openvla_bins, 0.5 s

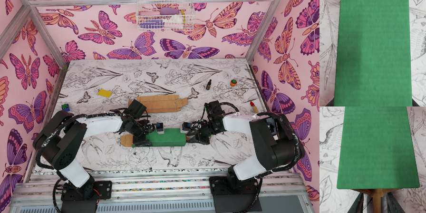R 139 149 918, -64 41 65, 0 -84 53, 31. L -45 146 911, 51 45 74, 2 85 -53, 67. Camera 877, 0 -54 -84

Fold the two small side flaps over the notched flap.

121 128 128 128 128 129 83 128 128 128 128 128 128 173
